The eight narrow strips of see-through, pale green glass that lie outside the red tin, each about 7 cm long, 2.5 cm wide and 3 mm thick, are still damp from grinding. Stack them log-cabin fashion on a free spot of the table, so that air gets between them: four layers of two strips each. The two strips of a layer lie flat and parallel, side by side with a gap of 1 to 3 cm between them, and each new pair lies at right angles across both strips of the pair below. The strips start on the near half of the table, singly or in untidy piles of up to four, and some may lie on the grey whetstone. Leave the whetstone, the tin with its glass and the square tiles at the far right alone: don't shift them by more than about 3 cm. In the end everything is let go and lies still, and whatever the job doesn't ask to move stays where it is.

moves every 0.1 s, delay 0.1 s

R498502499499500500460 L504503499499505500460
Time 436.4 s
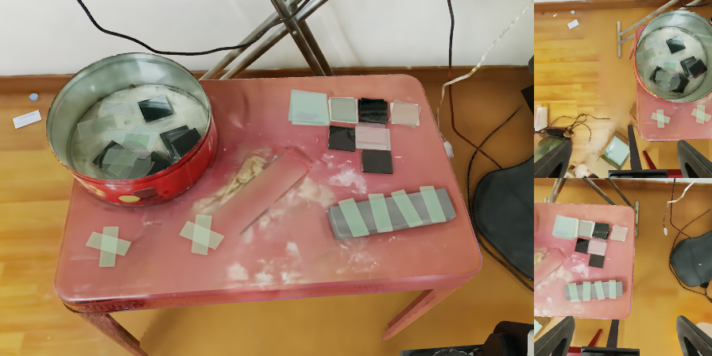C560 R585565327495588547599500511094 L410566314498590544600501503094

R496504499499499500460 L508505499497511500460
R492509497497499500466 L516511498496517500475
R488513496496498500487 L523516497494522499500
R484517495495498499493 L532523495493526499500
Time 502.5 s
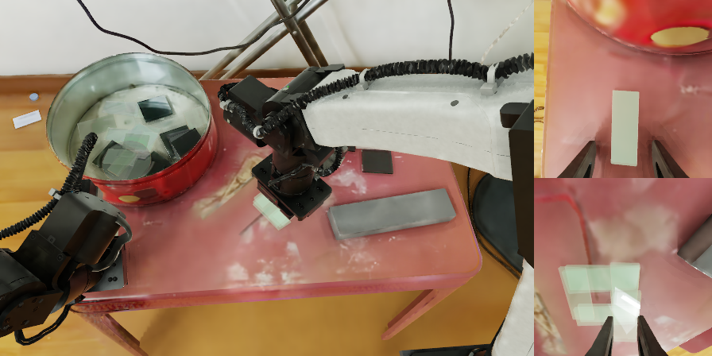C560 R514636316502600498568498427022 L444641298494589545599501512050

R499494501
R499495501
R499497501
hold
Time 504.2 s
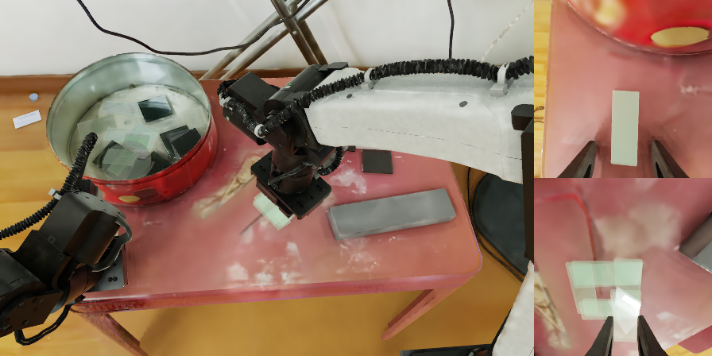C560 R514636316499600500568500427022 L444641298494589545599501512050

R502513499
R501511499
R500508500
R501505499
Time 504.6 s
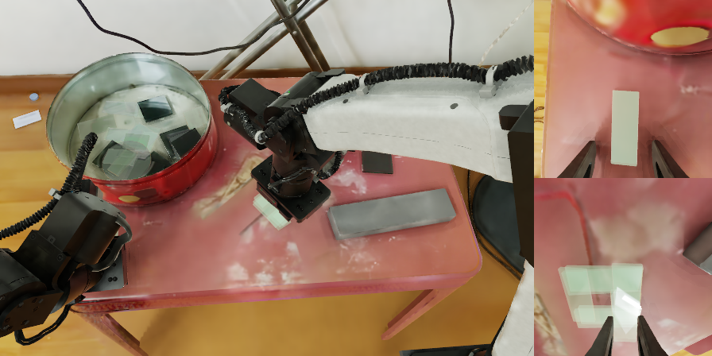C560 R514638316500600500568500427022 L444641298494589545599501512050

R501502499
hold
hold
hold
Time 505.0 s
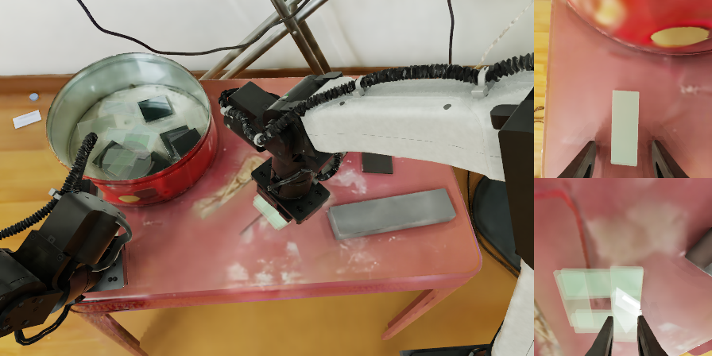C560 R514639316500600499568499427022 L444641298494589545599501512050

R499493501502500502500
R497486503503500503500
R497486503503500503500
R497486503503500503500
R496485500502500502500
R494484498
R493483495501500501500
R494483495500500500500
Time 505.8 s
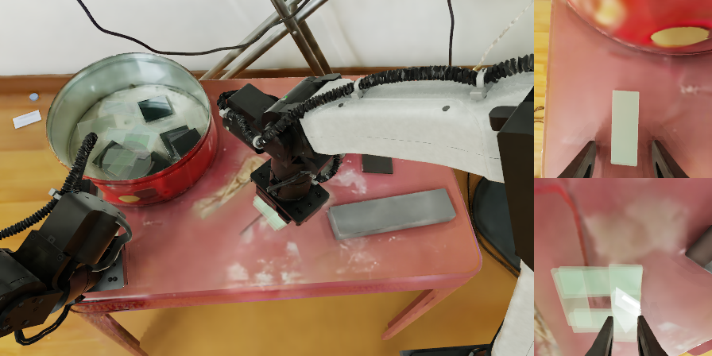C560 R513639315500600499568499427022 L444641298494589545599501512050

R496483497
R497484500
R499486500
R499486500
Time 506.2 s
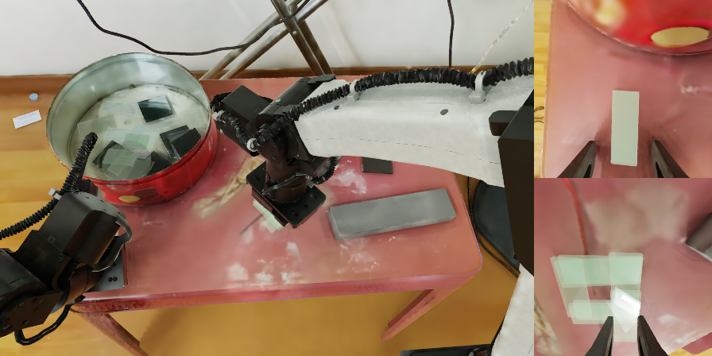C560 R512638314501600499568499427022 L444641298494589545599501512050

R499486501
R499486501
R499488501
R499491500
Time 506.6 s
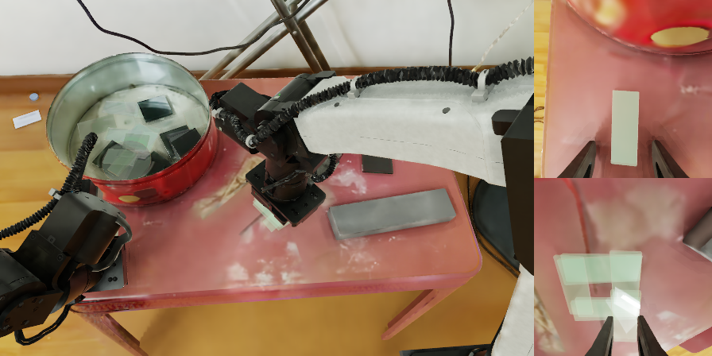C560 R512637314501600499568498427022 L444641298494589545599501512050

R500492500
R499493501
R498495501
R499498501
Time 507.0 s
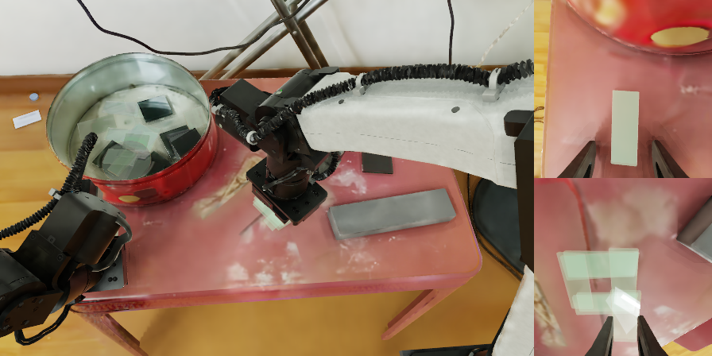C560 R512635314501600499568499427022 L444641298494589545599501512050

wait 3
R500505500
R500508500
R500511500
R500513500
R500516500
R500518500
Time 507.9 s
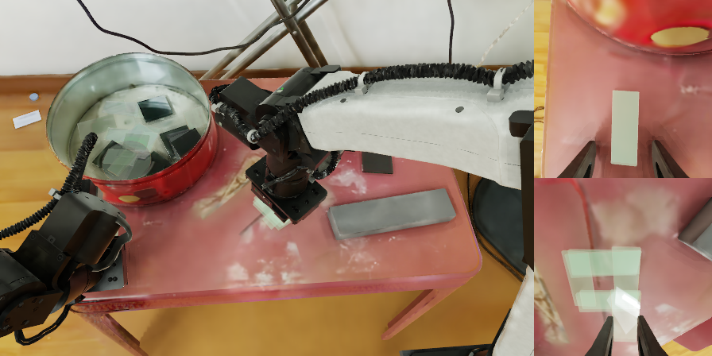C560 R512635314500600499568499427022 L444641298494589545599501512050

R500517499
R501515499
R501515499
R502515499
